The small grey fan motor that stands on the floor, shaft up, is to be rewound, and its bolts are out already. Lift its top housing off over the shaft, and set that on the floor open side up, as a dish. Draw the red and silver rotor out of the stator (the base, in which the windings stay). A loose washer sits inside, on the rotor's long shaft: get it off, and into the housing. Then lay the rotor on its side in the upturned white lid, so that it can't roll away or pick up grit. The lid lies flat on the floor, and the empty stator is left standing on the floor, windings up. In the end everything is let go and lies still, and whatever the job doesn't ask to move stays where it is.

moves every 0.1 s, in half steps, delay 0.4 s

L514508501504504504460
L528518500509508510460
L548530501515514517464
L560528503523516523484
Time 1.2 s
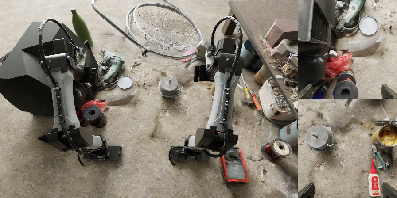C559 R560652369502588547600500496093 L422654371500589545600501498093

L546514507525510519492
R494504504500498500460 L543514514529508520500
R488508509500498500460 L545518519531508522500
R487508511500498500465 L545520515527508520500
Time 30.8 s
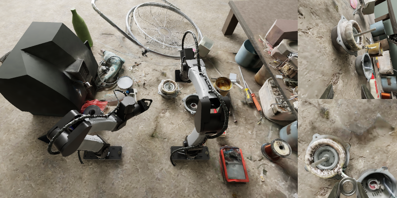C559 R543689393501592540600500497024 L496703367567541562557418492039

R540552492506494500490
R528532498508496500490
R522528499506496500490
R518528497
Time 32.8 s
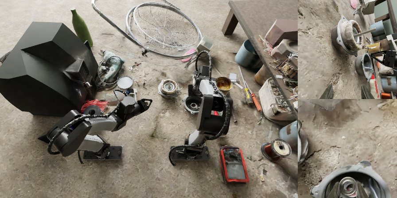C559 R562711384501594535600500495024 L496703367567541562557418492039

hold
hold
hold
R504520496 L507496514510512501500
R508540492500502500490 L514492527522522505500
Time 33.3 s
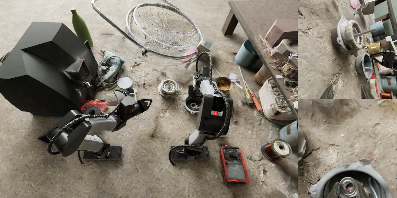C559 R562712383501594534600501494024 L496703367567541562557418492039

R509554487500504500490 L522486541532532504500
R512556491 L537466546542542502500
R510542501 L547444549550548497500
R509532510506502500490 L553432551556552497500
R505524514506502500490 L551434547558552497500
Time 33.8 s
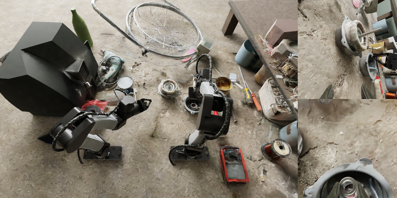C559 R562716381501594533600501494024 L494707369567544560561421490039

R503524512 L549442543556554499500
R500516508 L544450542554552499500
R500500500500500500490 L500500500500500500500
R500500500 L500500500500500500500
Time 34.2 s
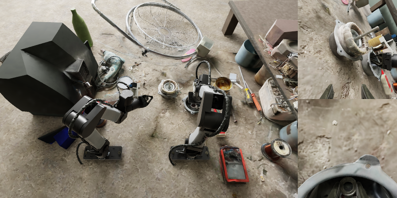C559 R564724379501595532600501493024 L497706377576538554560427467039

L496502494
L505484510
L509480510506502496500
L509480510506502496500
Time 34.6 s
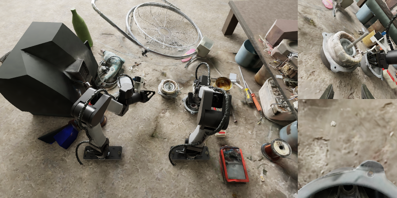C559 R564726380501594533600501493024 L500705382582533548556434450039

R500494500500500500514 L515472519514512497500
R500492500500500500507 L520464531524522499500
R500474500 L526456541534532500500
R500456502 L528456538538538502500
